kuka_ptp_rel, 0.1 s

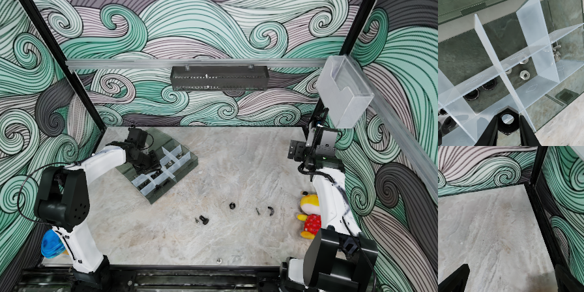R joints -14 78 66 -27 -3 -2, 400 -400 245, 76 -15 -64, -20 -98 0, 92. L joints -10 109 78 -37 10 -38, 424 199 87, 33 -25 -91, 36 -85 37, 23. Camera -109 -85 866, 64 1 -76, 1 -100 -1

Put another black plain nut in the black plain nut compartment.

L: PTP_REL {A1 0.02, A2 -0.04, A3 -0.08, A4 0.10, A5 0.04, A6 0.02}
L: GRIP(0.0)
